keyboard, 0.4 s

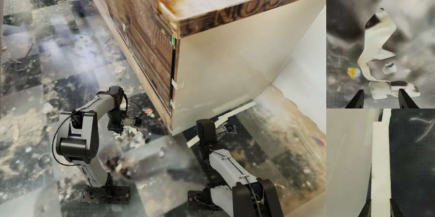R 210 792 395, 28 67 69, 50 52 -69, 25. L -218 822 428, -2 100 0, -9 0 -100, 47. Camera 857, 0 83 55, 100 0 0

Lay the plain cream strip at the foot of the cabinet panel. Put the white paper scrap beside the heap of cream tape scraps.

R> a32 f20 w20 i3 e3 j2 x25 L> d1 r7 w3 i1
